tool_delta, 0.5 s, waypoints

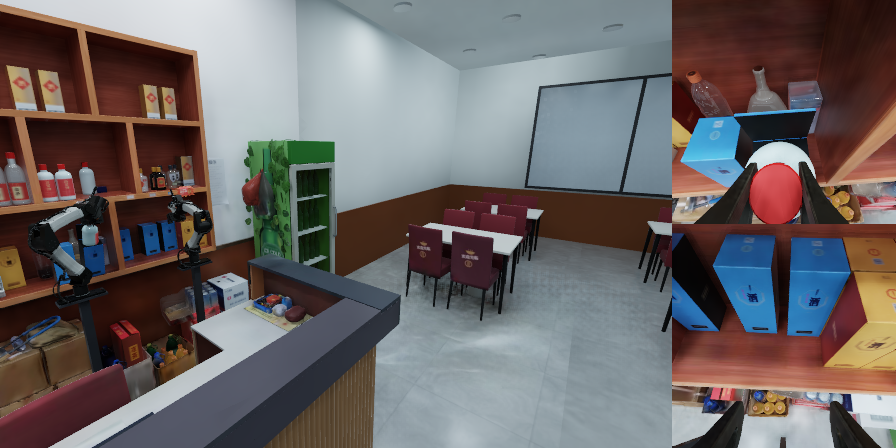R -1159 514 2166, -64 59 48, 60 0 80, 62. L -1446 420 1783, -70 37 61, 67 4 74, 31. Camera 786, 0 24 97, 100 0 0

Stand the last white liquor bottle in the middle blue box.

R500500500500500500501 L443506626513474482469
